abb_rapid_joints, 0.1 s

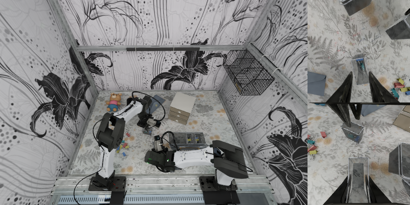R joints 77 101 54 -16 38 55, 183 35 65, 68 21 -70, 25 -97 -4, 33. L joints -26 117 92 -65 17 89, 327 90 84, -11 -23 -97, -90 43 0, 36. Camera -123 51 882, 64 0 -76, -1 -100 0
T_ROB_R: MoveAbsJ [76.6,101.5,54.0,-15.8,37.8,54.5], vmax, fine, tool0;
T_ROB_R: g_MoveTo 33.0;
T_ROB_L: MoveAbsJ [-26.3,117.2,92.5,-64.8,17.2,88.9], vmax, fine, tool0;
T_ROB_L: g_MoveTo 35.9;

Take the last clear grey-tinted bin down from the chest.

T_ROB_R: MoveAbsJ [76.6,105.7,54.2,-13.8,37.9,54.5], vmax, fine, tool0;
T_ROB_R: g_MoveTo 28.8;
T_ROB_L: MoveAbsJ [-23.8,108.5,84.8,-63.2,16.6,89.7], vmax, fine, tool0;
T_ROB_L: g_MoveTo 36.0;
